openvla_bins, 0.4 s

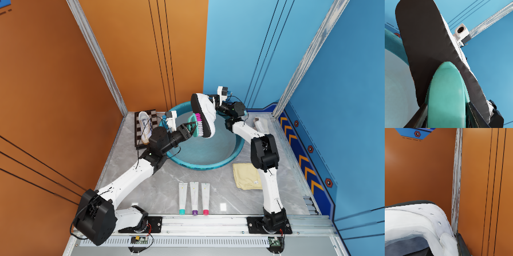R 56 -159 830, -90 -42 -12, 28 -77 58, 20. L 6 -14 723, 75 -53 40, 37 -18 -91, 44. Camera 882, 0 -64 -77

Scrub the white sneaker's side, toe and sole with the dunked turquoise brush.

128 128 128 128 128 128 0 115 92 149 127 127 126 0
